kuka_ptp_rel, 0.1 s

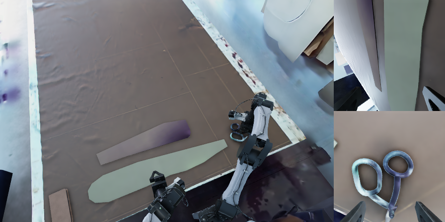R joints -45 141 135 -83 0 -88, 340 -567 76, 0 0 -100, 69 -73 0, 72. L joints -64 81 43 -22 -41 40, 238 6 103, 76 -4 -65, -65 5 -76, 91. Camera 68 22 1063, 47 -18 -86, -36 -93 0

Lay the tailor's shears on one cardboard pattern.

R: PTP_REL {A1 0.04, A2 0.12, A3 0.17, A4 -0.12, A5 -0.01, A6 0.04}
R: GRIP(70.3)
L: GRIP(92.0)
